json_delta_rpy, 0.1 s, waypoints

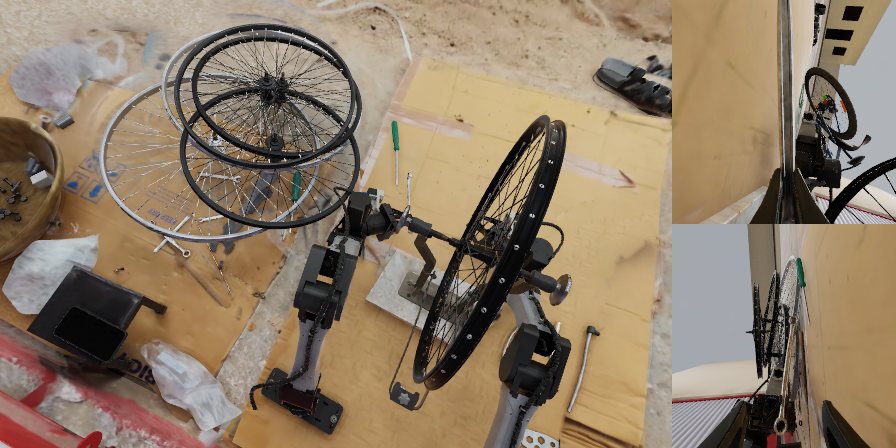R 619 8 86, 40 91 -7, -5 -6 -100, 53. L 544 176 84, 69 -67 -27, 27 -12 96, 9. Camera 52 143 1040, 36 19 -91, 47 -88 0

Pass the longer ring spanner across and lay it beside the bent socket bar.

{"right": {"position": {"x": 3.6, "y": 14.6, "z": 16.3}, "rotation": {"roll": 2.7, "pitch": -1.8, "yaw": 0.3}, "grip": 0.58}, "left": {"position": {"x": 20.8, "y": -41.0, "z": 24.4}, "rotation": {"roll": -3.2, "pitch": -9.7, "yaw": -6.3}, "grip": 0.00}}
